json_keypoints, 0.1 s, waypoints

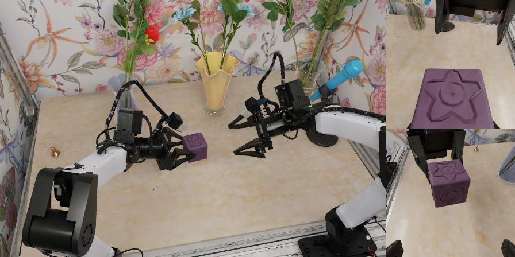R 269 -77 195, 10 92 -38, 99 -11 -1, 94. L 271 58 177, 15 -91 -38, -99 -17 2, 56. Camera -303 147 864, 68 -12 -72, -18 -98 0
{"right": {"points": [257.3, -187.7, 240.3, 212.5, -71.0, 195.6, 325.5, -83.2, 194.9]}, "left": {"points": [253.0, 168.0, 221.9, 234.1, 51.8, 177.4, 308.7, 64.7, 176.2]}}

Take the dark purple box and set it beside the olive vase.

{"right": {"points": [259.2, -176.4, 245.7, 203.7, -63.2, 204.0, 317.2, -65.6, 201.3]}, "left": {"points": [255.5, 152.6, 228.8, 242.1, 39.8, 186.0, 278.6, 41.7, 185.1]}}
